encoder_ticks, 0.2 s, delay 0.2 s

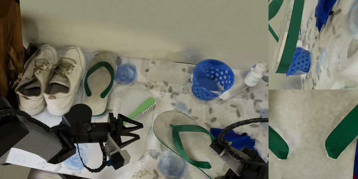R joints -12 58 42 -60 -23 -66, 198 -285 118, 30 33 -89, 83 -55 8, 73. L joints -39 110 33 62 33 81, 275 -36 90, 28 -93 -22, -34 12 -93, 49. Camera -8 -74 799, 51 9 -85, 16 -99 0
1910,2710,2525,1368,1791,1292,73,1599,3304,2423,2755,2425,2974,49

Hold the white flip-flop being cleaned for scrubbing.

1910,2710,2525,1368,1791,1292,32,1599,3376,2406,2980,2503,3135,50
